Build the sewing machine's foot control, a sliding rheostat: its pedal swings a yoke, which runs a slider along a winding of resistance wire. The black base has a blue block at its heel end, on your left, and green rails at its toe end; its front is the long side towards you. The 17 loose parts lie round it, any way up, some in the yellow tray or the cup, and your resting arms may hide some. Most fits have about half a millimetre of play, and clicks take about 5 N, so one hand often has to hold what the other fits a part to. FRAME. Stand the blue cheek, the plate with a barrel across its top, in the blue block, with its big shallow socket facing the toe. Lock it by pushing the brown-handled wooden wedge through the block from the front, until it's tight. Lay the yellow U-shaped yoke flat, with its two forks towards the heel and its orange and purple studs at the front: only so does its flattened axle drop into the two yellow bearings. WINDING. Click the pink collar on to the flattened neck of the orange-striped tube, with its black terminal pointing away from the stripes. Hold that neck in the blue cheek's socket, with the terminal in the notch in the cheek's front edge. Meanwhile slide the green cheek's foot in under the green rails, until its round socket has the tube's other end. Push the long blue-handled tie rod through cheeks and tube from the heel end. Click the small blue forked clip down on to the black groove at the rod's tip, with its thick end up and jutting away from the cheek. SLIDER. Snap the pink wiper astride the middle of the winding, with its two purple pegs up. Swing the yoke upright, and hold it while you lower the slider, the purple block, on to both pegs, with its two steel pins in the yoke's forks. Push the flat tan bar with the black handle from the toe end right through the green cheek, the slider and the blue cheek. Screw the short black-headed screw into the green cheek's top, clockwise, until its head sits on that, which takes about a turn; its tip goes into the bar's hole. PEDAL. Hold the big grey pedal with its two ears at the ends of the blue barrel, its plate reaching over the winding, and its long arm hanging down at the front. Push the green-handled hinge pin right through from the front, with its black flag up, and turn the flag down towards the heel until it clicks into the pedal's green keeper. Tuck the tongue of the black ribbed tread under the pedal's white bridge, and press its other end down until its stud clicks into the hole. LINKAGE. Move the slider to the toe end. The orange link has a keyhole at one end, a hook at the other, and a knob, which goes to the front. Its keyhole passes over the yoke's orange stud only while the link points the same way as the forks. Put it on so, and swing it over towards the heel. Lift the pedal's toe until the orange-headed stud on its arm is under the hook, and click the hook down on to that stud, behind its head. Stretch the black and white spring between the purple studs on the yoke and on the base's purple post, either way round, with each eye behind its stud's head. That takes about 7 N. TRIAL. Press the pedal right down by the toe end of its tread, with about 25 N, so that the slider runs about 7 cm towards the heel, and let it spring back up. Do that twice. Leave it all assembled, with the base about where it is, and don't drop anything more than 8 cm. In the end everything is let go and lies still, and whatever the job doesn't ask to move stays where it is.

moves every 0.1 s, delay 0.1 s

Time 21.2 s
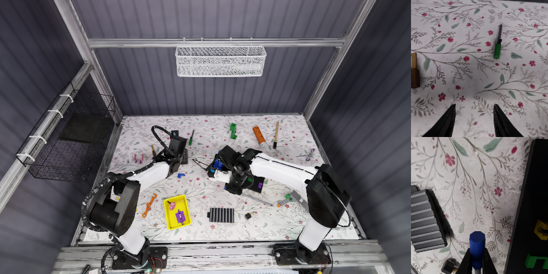C551 R527702336488599502532502595015 L467696379497570571600499506046

R485521503500493489490 L467501513511489501500
R495520502501496492490 L467500514511489501500
R504519501501499494490 L466502514512489501500
R503523502501500495490 L459508513511487502500
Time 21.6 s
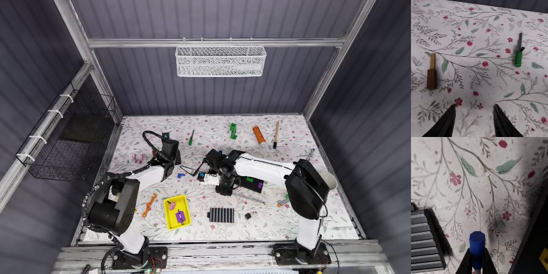C551 R520708336493600501525501597015 L457699381489565575599498516046

R504524501500500495490 L465508511509489503500
R508522498500500494490 L472511509506491503500
R509517496499500494490 L477511506505492503500
R510514496499500494490 L477513504503492503500
